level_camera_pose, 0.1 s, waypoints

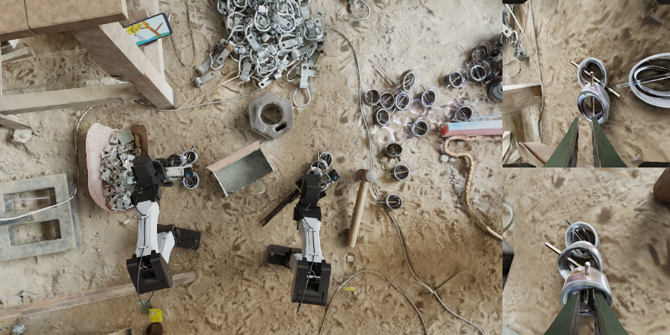R 234 1417 58, 28 78 56, 64 28 -72, 19. L -291 1382 107, 23 82 52, 11 51 -85, 19. Camera 1444, 0 100 6, 100 0 0
R558854264528578556564528428019 L427846277523582552511551415019

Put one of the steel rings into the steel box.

R558854265527578556564528429018 L427846277523582552510551415018
